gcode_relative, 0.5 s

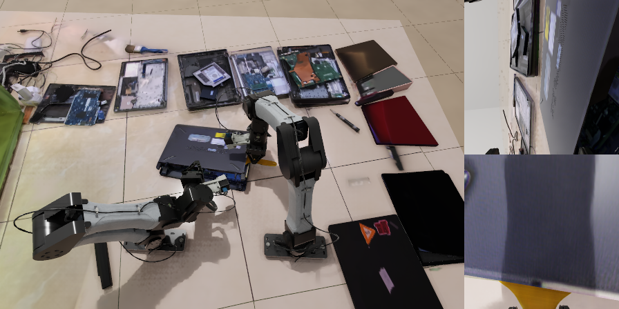R 289 -93 73, -28 4 -96, 95 -11 -29, 27. L 219 102 109, 95 -2 -31, -31 -10 -95, 52. Camera -163 -34 882, 50 2 -87, 5 -100 0

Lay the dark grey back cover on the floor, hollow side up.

T1 G91 G1 X1.1 Y-0.2 Z3.2 A0.6 B2.3 C-0.3 S0.0
T2 G91 G1 X-3.1 Y-10.4 Z-12.6 A4.1 B-2.0 C-3.1 S51.9
